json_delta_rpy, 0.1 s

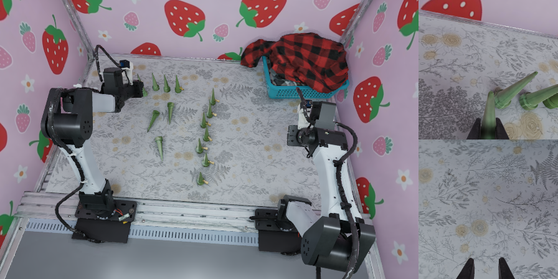R 259 -327 156, 56 0 -83, -1 -100 0, 22. L 509 276 79, 83 -22 -52, -9 -96 26, 13. Camera -186 -38 876, 49 1 -87, 6 -100 2

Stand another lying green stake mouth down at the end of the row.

{"right": {"grip": 0.24}, "left": {"position": {"x": 6.7, "y": 1.6, "z": -7.5}, "rotation": {"roll": 1.4, "pitch": -2.8, "yaw": -2.3}, "grip": 0.00}}
